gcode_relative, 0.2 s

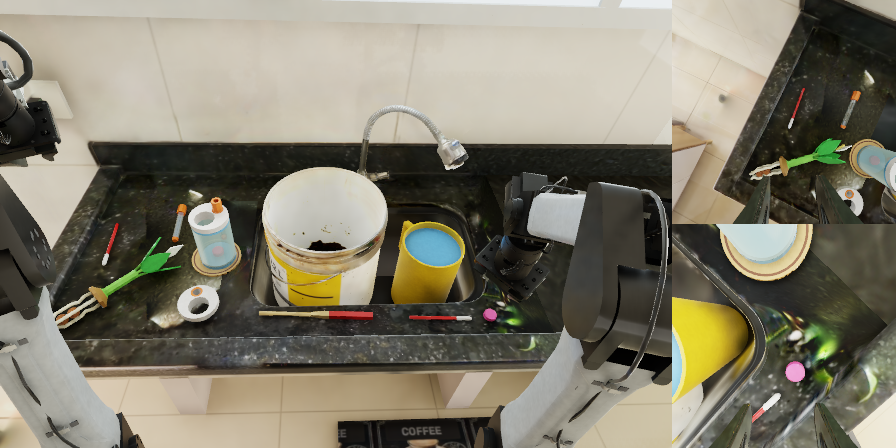R 318 -338 96, 23 -19 -96, -76 -65 -6, 46. L 423 433 301, 44 21 -88, 43 -90 0, 34. Camera -120 6 702, 70 -6 -71, -4 -100 4

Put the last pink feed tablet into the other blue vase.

T1 G91 G1 X0.1 Y0.3 Z-5.5 A0.0 B0.1 C-0.2 S45.5
T2 G91 G1 X0.0 Y0.0 Z0.0 A0.0 B0.0 C0.0 S33.9
